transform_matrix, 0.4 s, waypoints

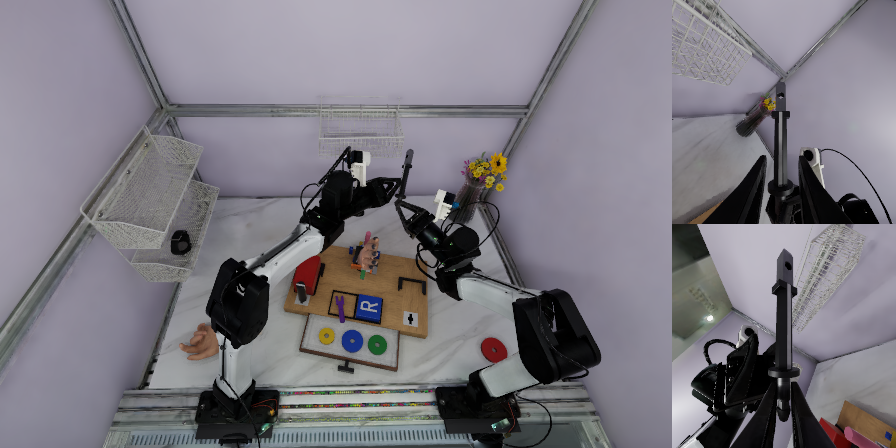R 409 -114 317, 73 63 26, 48 -20 -86, 12. L 448 -95 358, 54 -84 0, -58 -37 73, 33. Camera -119 71 883, 63 -2 -77, -2 -100 1
right matrix: 0.492 0.476 0.729 0.409 -0.747 -0.199 0.634 -0.114 0.447 -0.856 0.258 0.317; gripper: 0.012
left matrix: 0.612 -0.582 0.535 0.448 0.391 -0.365 -0.845 -0.095 0.687 0.727 0.004 0.358; gripper: 0.033

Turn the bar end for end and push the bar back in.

right matrix: 0.495 0.475 0.728 0.409 -0.744 -0.201 0.637 -0.114 0.449 -0.856 0.254 0.316; gripper: 0.000
left matrix: 0.611 -0.574 0.545 0.468 0.396 -0.375 -0.838 -0.125 0.685 0.728 -0.002 0.357; gripper: 0.028
